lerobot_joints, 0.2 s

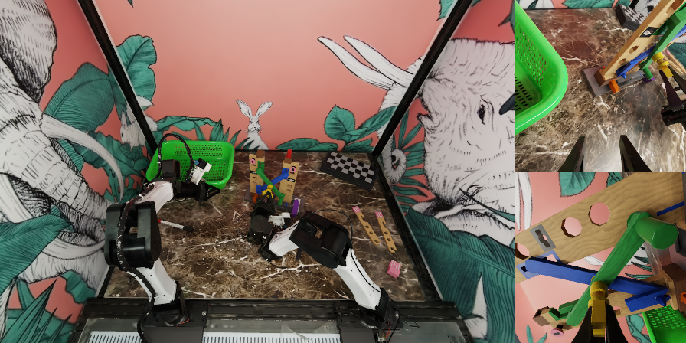R joints 59 133 65 76 73 106, 383 10 133, 96 -27 3, 13 38 -92, 10. L joints 7 100 64 -25 52 23, 398 216 142, 38 -76 -53, -63 -63 45, 32. Camera -122 54 879, 64 0 -77, 1 -100 1
{"right_j1.pos": 59.2, "right_j2.pos": 133.0, "right_j3.pos": 65.3, "right_j4.pos": 75.8, "right_j5.pos": 73.2, "right_j6.pos": 106.0, "right_grip.pos": 11, "left_j1.pos": 7.0, "left_j2.pos": 100.0, "left_j3.pos": 64.0, "left_j4.pos": -24.9, "left_j5.pos": 52.2, "left_j6.pos": 23.2, "left_grip.pos": 34}

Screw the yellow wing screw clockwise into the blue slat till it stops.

{"right_j1.pos": 59.2, "right_j2.pos": 133.0, "right_j3.pos": 65.3, "right_j4.pos": 75.8, "right_j5.pos": 73.2, "right_j6.pos": 105.8, "right_grip.pos": 3, "left_j1.pos": 7.0, "left_j2.pos": 100.0, "left_j3.pos": 64.0, "left_j4.pos": -24.9, "left_j5.pos": 52.2, "left_j6.pos": 23.2, "left_grip.pos": 34}
